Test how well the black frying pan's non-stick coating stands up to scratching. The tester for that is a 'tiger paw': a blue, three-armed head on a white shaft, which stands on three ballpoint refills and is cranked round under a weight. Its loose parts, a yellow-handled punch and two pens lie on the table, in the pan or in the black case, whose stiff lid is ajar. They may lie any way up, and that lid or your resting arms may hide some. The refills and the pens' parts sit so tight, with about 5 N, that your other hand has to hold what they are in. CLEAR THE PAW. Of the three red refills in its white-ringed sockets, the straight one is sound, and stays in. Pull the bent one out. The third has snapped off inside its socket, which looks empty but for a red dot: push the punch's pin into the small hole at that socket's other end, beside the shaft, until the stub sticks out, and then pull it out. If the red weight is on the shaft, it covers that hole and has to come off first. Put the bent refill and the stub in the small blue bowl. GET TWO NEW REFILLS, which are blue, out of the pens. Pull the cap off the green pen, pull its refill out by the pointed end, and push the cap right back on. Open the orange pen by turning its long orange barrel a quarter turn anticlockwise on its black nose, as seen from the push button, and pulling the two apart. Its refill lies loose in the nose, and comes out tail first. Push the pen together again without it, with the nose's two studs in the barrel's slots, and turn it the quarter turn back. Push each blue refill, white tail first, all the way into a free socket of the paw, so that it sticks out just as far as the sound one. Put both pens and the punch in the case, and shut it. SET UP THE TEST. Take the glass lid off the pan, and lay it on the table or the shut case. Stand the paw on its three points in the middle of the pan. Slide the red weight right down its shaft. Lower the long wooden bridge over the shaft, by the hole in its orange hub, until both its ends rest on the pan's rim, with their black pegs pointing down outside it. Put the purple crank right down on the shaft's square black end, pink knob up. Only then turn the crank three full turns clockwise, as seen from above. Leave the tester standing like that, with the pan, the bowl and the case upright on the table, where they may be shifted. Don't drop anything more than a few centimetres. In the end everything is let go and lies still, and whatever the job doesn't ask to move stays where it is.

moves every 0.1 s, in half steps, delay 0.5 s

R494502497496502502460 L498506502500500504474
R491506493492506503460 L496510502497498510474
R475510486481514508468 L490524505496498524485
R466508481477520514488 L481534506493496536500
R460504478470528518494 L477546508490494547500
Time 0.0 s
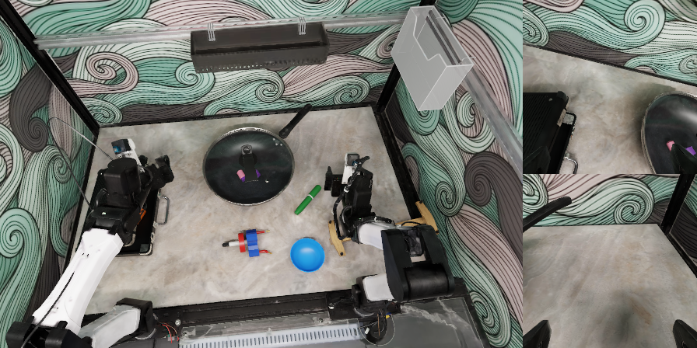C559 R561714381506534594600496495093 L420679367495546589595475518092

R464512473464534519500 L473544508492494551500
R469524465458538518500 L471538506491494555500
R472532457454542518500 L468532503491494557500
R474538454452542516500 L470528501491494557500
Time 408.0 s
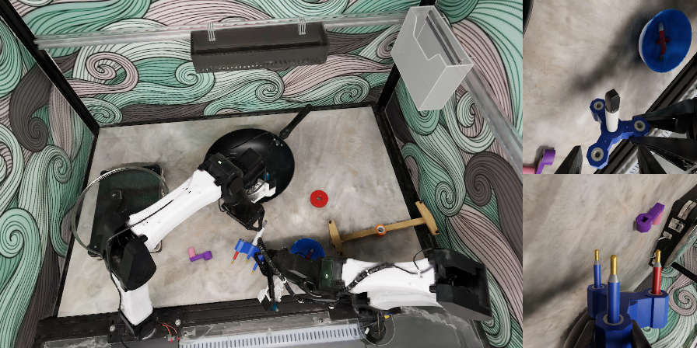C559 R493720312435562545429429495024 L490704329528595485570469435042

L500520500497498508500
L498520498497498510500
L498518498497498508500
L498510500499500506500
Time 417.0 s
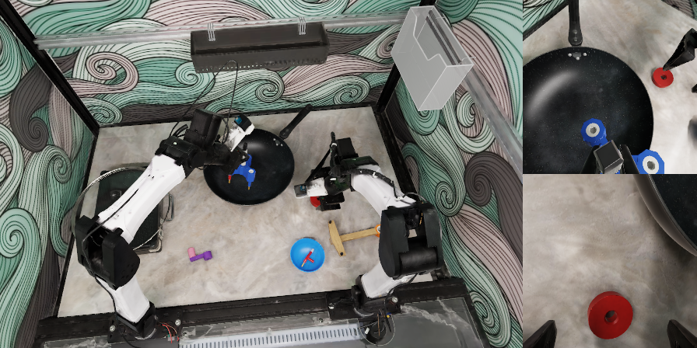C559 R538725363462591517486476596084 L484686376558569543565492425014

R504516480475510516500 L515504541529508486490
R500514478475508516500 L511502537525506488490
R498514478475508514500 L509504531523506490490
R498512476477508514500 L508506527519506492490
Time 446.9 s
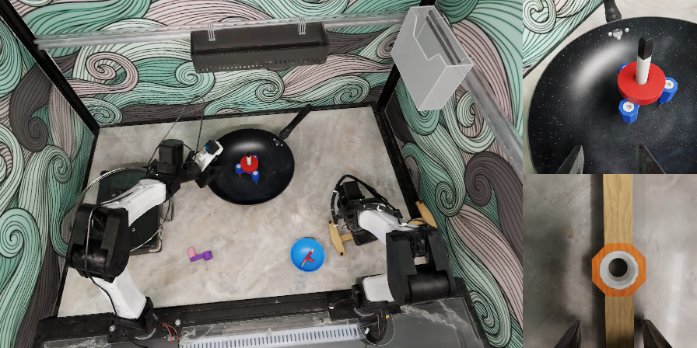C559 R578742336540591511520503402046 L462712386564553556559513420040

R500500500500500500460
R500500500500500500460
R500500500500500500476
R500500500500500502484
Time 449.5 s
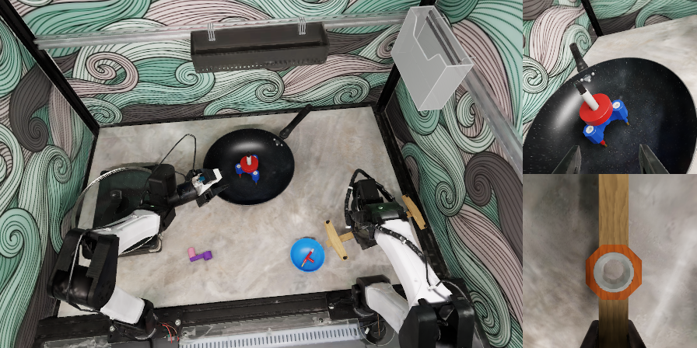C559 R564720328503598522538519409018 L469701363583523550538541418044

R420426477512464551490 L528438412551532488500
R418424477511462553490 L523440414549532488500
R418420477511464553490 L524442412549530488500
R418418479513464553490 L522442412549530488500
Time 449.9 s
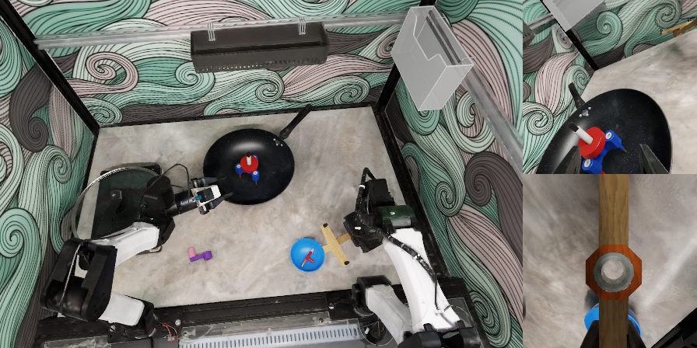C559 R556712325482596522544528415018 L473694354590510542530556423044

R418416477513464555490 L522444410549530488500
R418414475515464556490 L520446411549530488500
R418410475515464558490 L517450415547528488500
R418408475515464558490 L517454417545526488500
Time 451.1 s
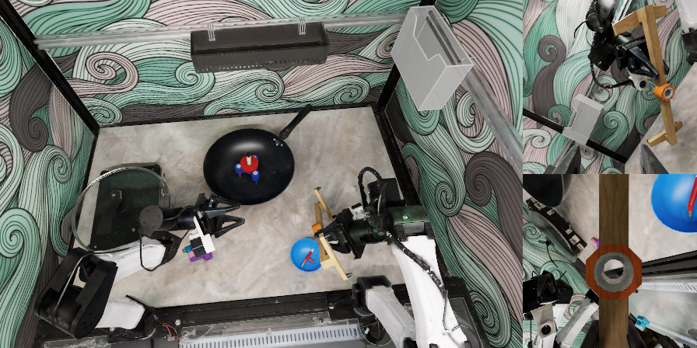C559 R527688313421561506545565439018 L484674324598482498516590461044

R447416481508474549490 L499504494
R453416484510474547490 L498504498
R457418484510476543490 L500504502
R460426478511474541490 L500504502
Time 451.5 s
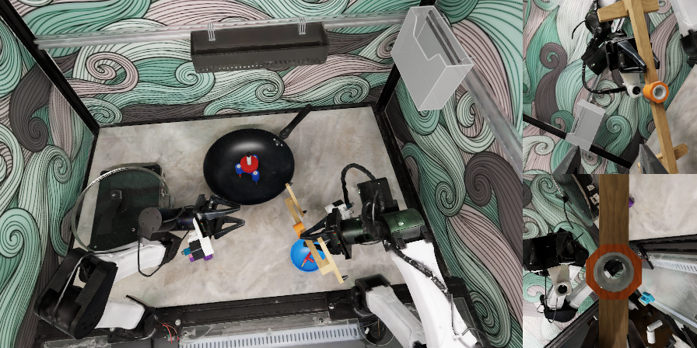C559 R517678309409541497537578450018 L484673323598482497516591462044

R466428479513476537490 L500502504
R473428482515478533490
R481436482516482525490 L508496501
R491446483516484519490 L512494499
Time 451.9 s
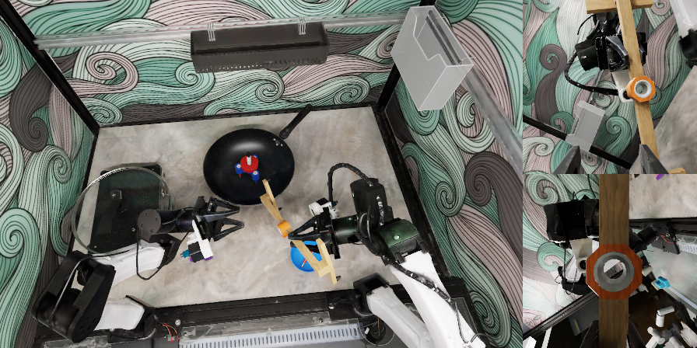C559 R510671307403524490526585453018 L484673322598482497516591462044

R495458484515486515490 L516492499
R497466484513488513490 L516490501
R499470484513488511490 L518488504
R499474484511488511490 L518484504504496496500
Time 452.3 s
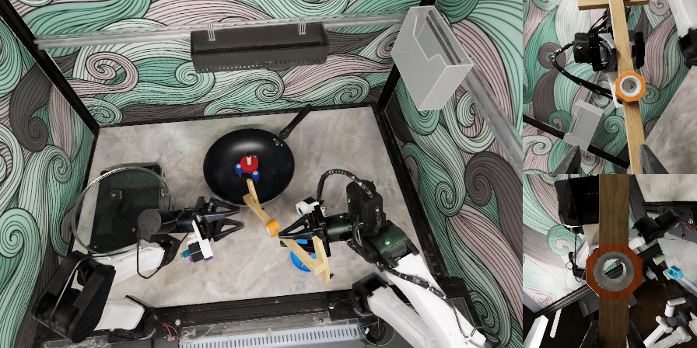C559 R505666307402512484518587454018 L484674322598482497515591460044

R499478484509490509490 L511482507504496496500
R499482488509494507490 L507482511506496497500
R499490494506496504490 L503482510506496497500
R500496500 L503480508506496497500
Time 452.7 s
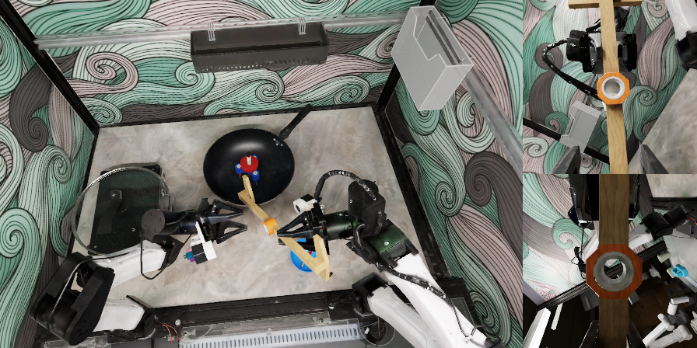C559 R505664306402510484516588455018 L486675320598483496514590459044

L503480508506498497500
L503480506506498497500
R500504504 L501484506504498496500
R500504504 L500492504
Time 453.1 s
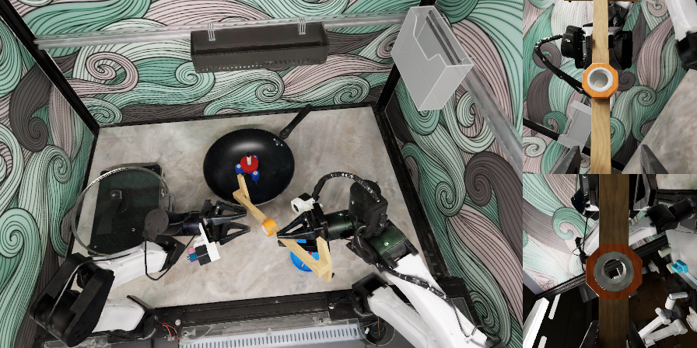C559 R505661304402507479515590460018 L488675320599483497514590459044

R500504502 L500496500
R500504502
R500504502
R500502504
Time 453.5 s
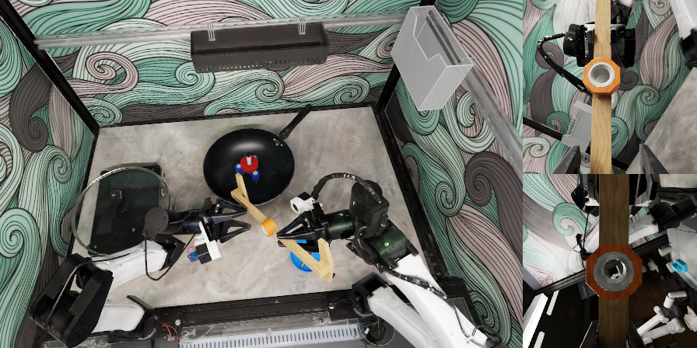C559 R505661304403506479514591461018 L488673321598482498515591461044

hold
hold
L508496501
L516494501
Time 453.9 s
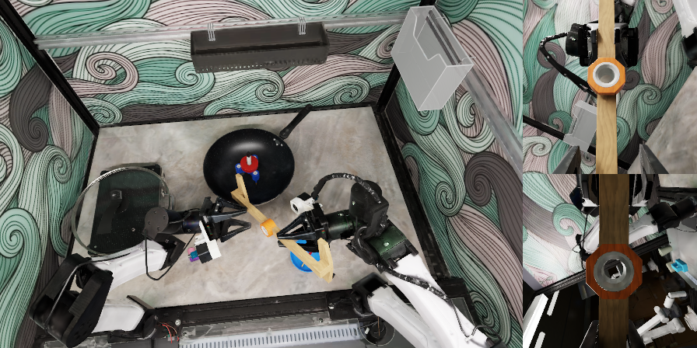C559 R505661304403506478515591460018 L488673321598482498516591461044

L524494502
L528500506500498500500
L527506510
L525510512
L523516514494496503500
L517518513494496503500
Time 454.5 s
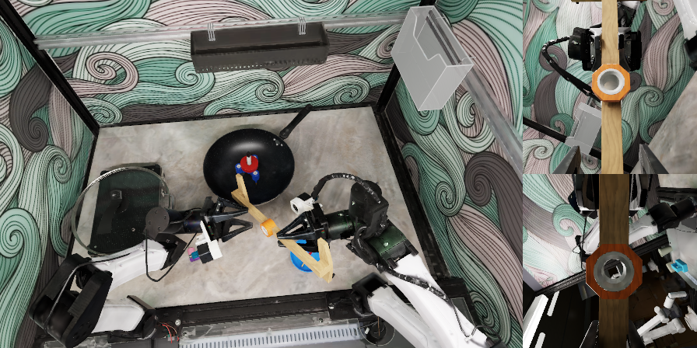C559 R505661304402507479515591460018 L490670320598480496517591463044

L517518513494496503500
L519516514496496504500
L521516514496498504500
L515518513496498506500
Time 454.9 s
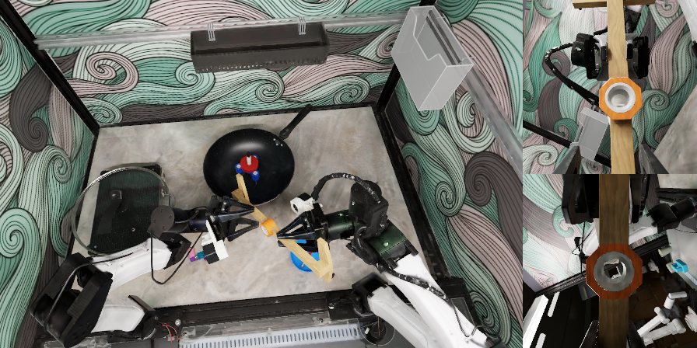C559 R505661304402507479515590460018 L494668320598479496518591464044

L509522513494498505500
L505522510494498505500
L505520508496498506500
L505520506496500506500
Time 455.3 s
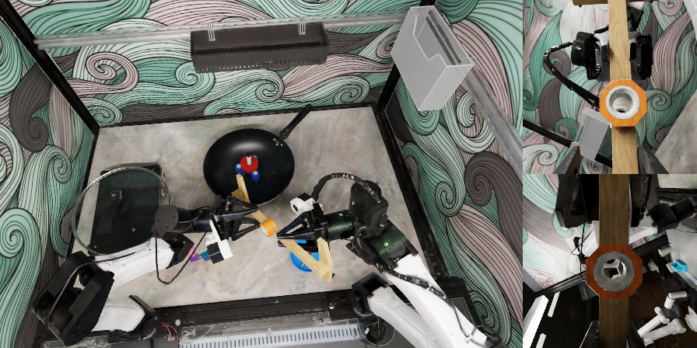C559 R505661304402507479515590460018 L496668321598478497519591464044

L505520506496500506500
L504516504
L504512504
L502506502
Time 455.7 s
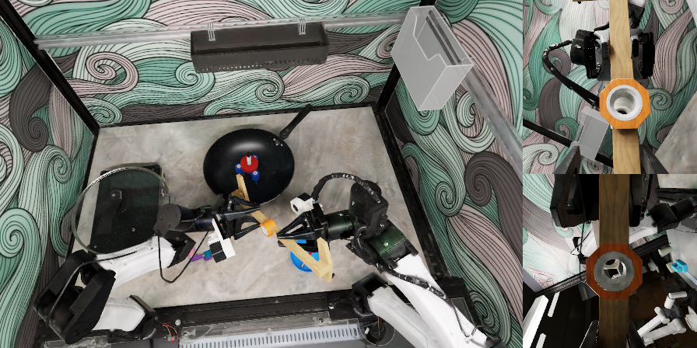C559 R505661304402507479515590460018 L496668321598479498519591464044

hold
hold
hold
hold
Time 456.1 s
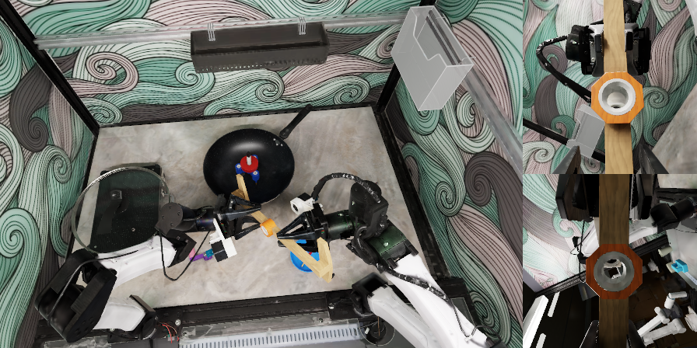C559 R505661304402507479515590460018 L497670322598481499517591462044

L500498498500500498460
L500498498500500498460
L500500498500500498477
L498496500502500498484
L498496500502500498484
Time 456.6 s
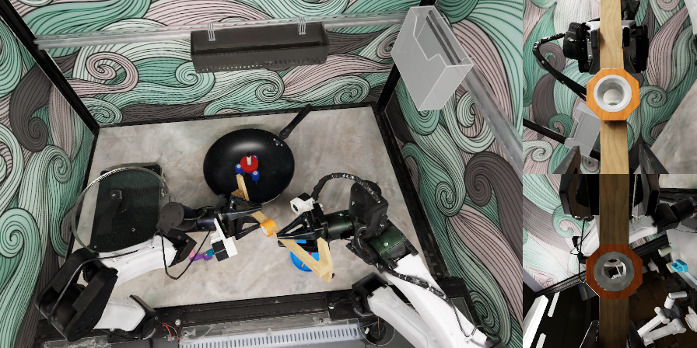C559 R505661304402507479515590460018 L497670322598481499517591462044

L498496500502500498484
hold
L498496500
L498496500
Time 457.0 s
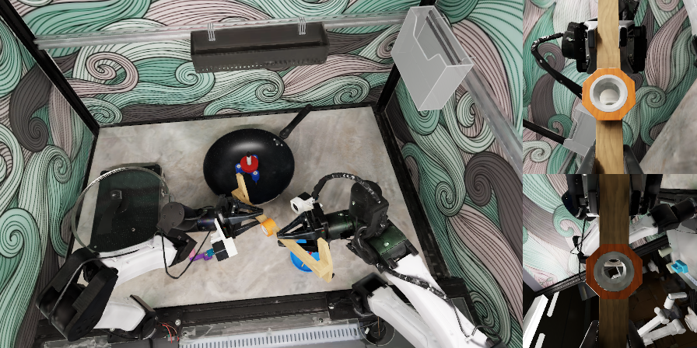C559 R505661304402507479515591461018 L497671322598481498517591461018

L498496500
L498496500
L498496498
L498496498
L498496498
L498496498
L498496498
L500496498
hold
L500496498
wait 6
R500502500500500500522
R500502498500500500522
R500502500500500500519
R500504502 L502510502494498503490
R508504505 L502514504492500505490
R514504505 L501514506492498505490
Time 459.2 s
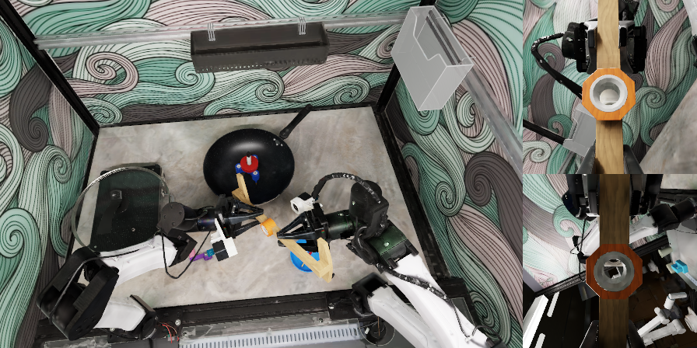C559 R505661304402507479515591461020 L497671322598481498517591462018

R535504509 L502514504492498505490
R553504511 L502512502492500505490
R548504504 L500508502494498503490
R533512491492492499500
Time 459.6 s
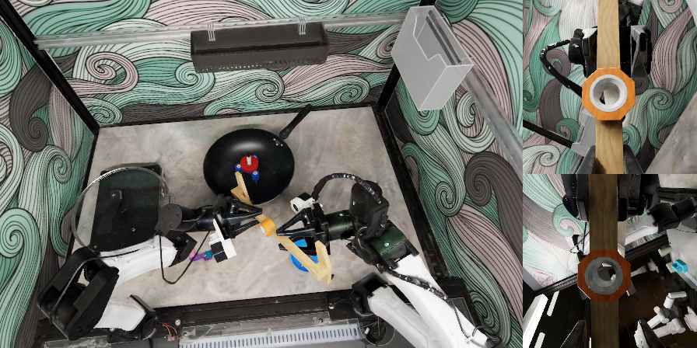C559 R505661304402506479514591461038 L497669322598478497519592465018

R518524475488490499500 L498496502
R513520471490492499500 L498490500
R508510475494494501500 L495462510492492497490
R506504478496496502500 L492434517484484497490
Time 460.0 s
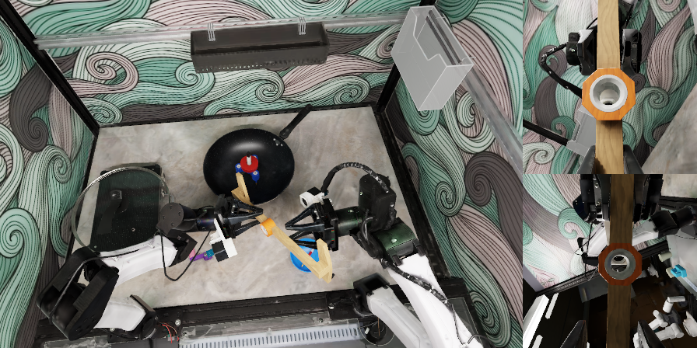C559 R512658309401507485512593464038 L497671322598481498517591462018

R505500484496496504500 L492434517486486495490
R503498490494498503500 L494422526482482494490
R503498494494498501500 L497428534474480496490
L497422538470478497490
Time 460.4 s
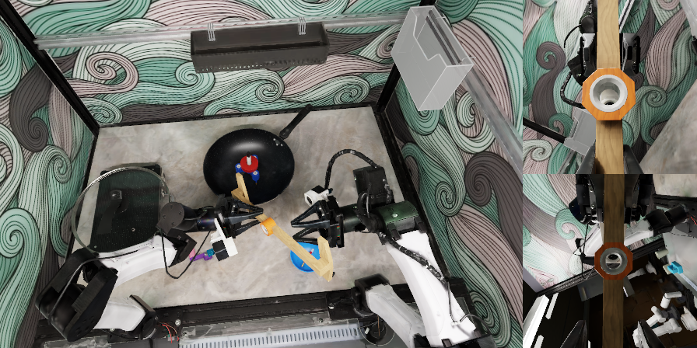C559 R513661308402509480516591462038 L497670322598482500517590461018

L493412540468474495490
L490412543464470495490
L493438538468476497490
L490452541464472497490
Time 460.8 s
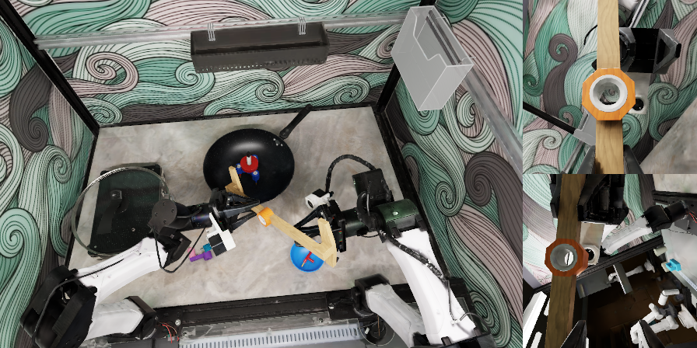C559 R514661306403507479515591462038 L495660325597480510523587457018

L490462545460470497490
L488470549456466494490
L482470551459462490490
L478488550461460491490
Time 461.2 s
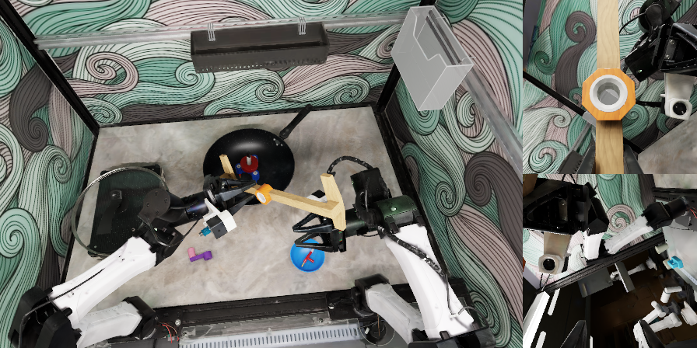C559 R514662306403507478516590460038 L493645330594479526532580450018

L478504550461460489490
L478518550461460489490
L478524550463460487490
L480530550465460485490
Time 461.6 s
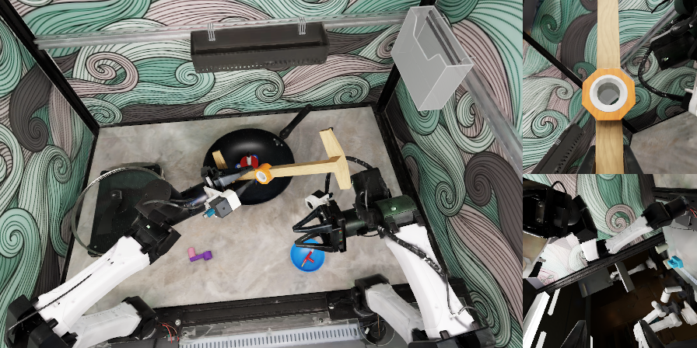C559 R514661306403507478516590460038 L492643337589486544541569441018

L481540553465460485490
L485550553463462485490
L485558555463462487490
L485554553463462487490
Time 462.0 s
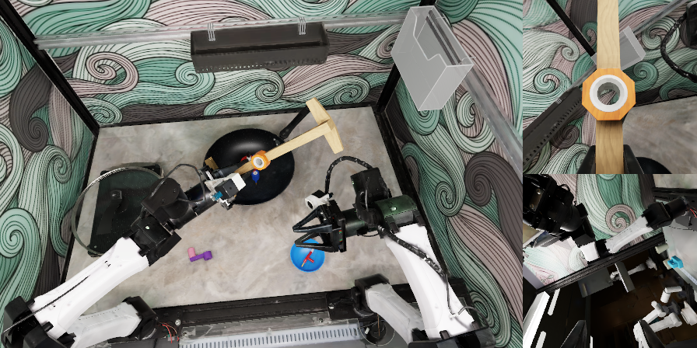C559 R514661306403507478516590460038 L489649344575498566556554437018

L486546551463460487490
L488534551465460485490
L488520551467460483490
L488514551467460481490
